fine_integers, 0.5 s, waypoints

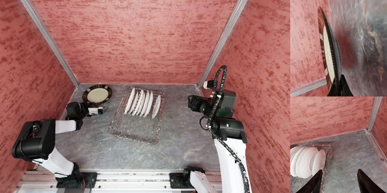R 314 -318 337, 87 5 -49, -6 -98 -20, 59. L 455 321 90, 90 -15 -40, -39 8 -92, 7. Camera -53 -61 799, 63 -1 -77, 0 -100 1
31420,-31784,33656,-25867,2213,-15034,5881,45512,32079,9034,-13805,16592,-10771,672

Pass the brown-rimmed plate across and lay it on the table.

32717,-35498,32700,-26852,41,-17043,5994,47093,33094,7988,-12677,14528,-12080,0
